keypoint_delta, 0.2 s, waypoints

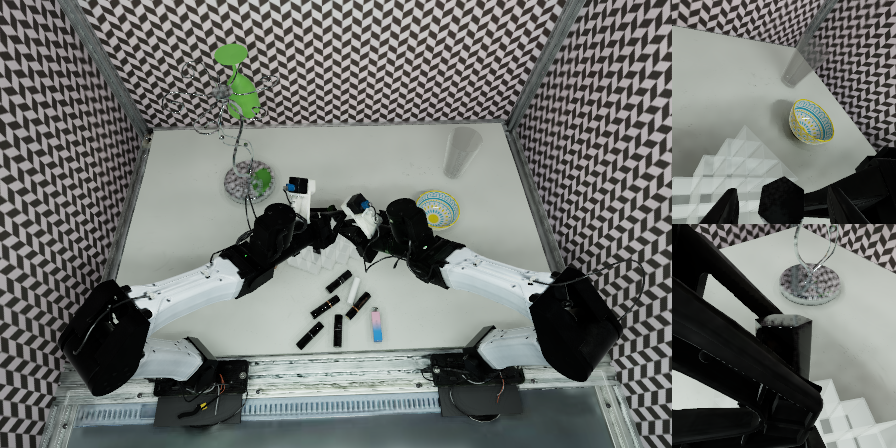R 23 773 439, -76 44 49, 54 0 84, 19. L -4 733 451, 67 31 67, 71 -53 -46, 49. Camera 933, 0 86 50, 100 0 0

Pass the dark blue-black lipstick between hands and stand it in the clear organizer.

R500500500507500510494500490 L500500500497503502503498498
